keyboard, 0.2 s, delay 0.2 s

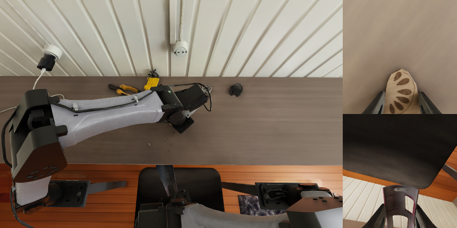R 11 616 -86, -2 100 3, -95 -1 -31, 39. L 37 537 205, 20 96 18, 64 1 -77, 48. Camera 551, 0 91 41, 100 0 0

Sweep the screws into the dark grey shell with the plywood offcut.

R> x39 L> d1 f1 x41
